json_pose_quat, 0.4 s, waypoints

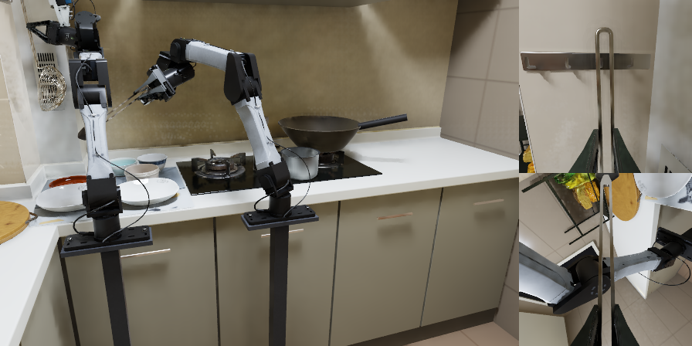R 239 122 333, -46 83 -32, -28 -48 -83, 17. L 474 415 523, 18 95 26, 98 -19 1, 17. Camera -940 131 467, 90 -29 -32, -30 -95 0
{"right": {"position": [0.239, 0.122, 0.333], "rotation": [0.509, -0.813, -0.002, 0.282], "gripper": 0.017}, "left": {"position": [0.474, 0.415, 0.523], "rotation": [0.503, -0.465, -0.390, -0.615], "gripper": 0.017}}

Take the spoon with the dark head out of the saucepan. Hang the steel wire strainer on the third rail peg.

{"right": {"position": [0.238, 0.121, 0.333], "rotation": [0.509, -0.813, -0.003, 0.282], "gripper": 0.000}, "left": {"position": [0.476, 0.415, 0.523], "rotation": [0.505, -0.468, -0.382, -0.617], "gripper": 0.002}}
